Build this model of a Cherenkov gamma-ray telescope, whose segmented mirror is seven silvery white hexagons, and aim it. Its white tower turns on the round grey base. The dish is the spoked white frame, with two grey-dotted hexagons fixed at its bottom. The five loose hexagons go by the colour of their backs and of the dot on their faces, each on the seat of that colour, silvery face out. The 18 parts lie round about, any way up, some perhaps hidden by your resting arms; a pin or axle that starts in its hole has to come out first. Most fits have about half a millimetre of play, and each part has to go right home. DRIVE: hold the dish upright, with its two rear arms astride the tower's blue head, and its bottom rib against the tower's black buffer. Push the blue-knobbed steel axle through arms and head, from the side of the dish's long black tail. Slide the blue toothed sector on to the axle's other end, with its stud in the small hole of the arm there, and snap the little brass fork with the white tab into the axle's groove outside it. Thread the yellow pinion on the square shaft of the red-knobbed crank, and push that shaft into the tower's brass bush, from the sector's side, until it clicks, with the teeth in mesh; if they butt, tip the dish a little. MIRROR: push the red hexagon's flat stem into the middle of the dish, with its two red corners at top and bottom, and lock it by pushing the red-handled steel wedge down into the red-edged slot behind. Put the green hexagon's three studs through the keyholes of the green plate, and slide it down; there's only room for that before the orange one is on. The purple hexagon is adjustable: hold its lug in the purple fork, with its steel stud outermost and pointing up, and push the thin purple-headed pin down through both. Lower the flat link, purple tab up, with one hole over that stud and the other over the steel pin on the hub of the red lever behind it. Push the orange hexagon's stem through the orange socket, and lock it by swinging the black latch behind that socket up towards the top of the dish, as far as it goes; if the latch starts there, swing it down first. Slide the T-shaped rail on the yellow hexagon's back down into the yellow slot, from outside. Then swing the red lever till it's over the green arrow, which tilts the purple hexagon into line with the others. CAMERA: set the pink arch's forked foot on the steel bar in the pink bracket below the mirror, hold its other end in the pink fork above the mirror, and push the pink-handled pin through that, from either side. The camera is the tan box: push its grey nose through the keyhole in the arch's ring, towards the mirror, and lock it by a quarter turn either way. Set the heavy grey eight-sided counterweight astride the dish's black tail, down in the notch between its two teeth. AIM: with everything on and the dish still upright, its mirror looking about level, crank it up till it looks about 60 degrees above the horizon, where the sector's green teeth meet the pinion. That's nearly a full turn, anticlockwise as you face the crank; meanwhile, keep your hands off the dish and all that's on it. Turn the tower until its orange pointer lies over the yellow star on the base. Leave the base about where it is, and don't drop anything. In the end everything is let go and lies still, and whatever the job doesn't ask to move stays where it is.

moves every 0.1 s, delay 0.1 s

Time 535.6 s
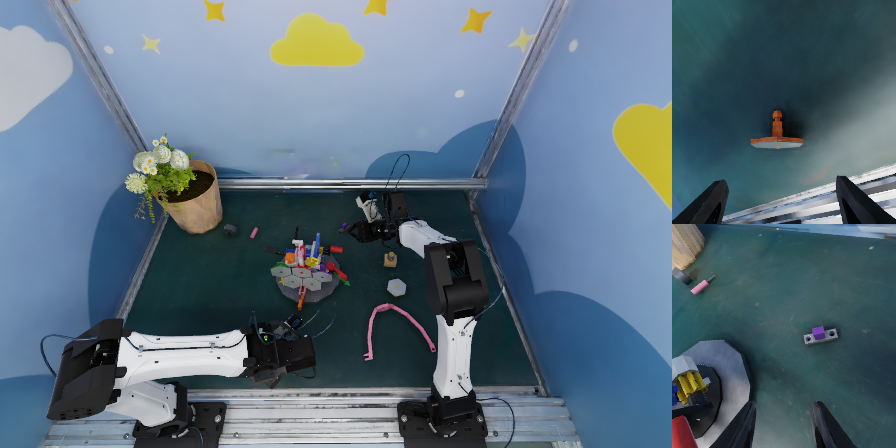C550 R511696410441564549578531554037 L449700314479589540573542446078

R506516527525495484500 L490504495497500504500
R502514522519497488500 L490503495497500504500
R499513519514498490500 L489503495497500504500
R496513517510500494500 L490502496497500504500
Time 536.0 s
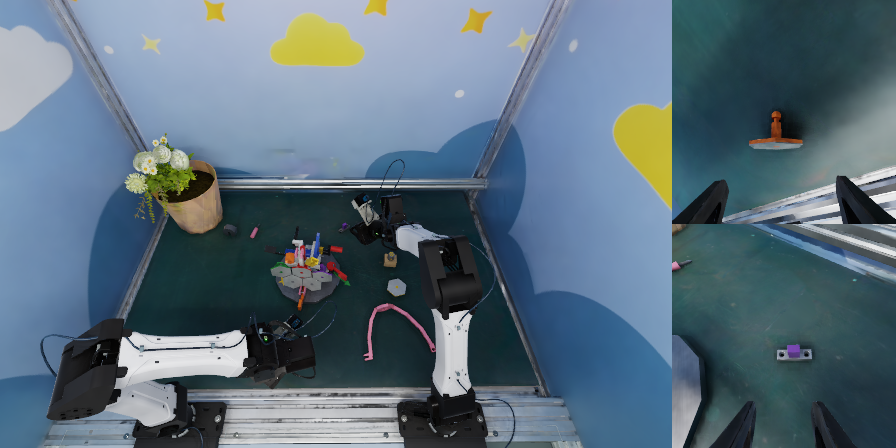C550 R512701416446562557576509564037 L449701314479589540573541445078

R494512518507501496500 L492501497497500503500
R496505517506502498500 L494499498498500503500
R498497515507502498500 L496499498
R501493512507503499500 L498499499
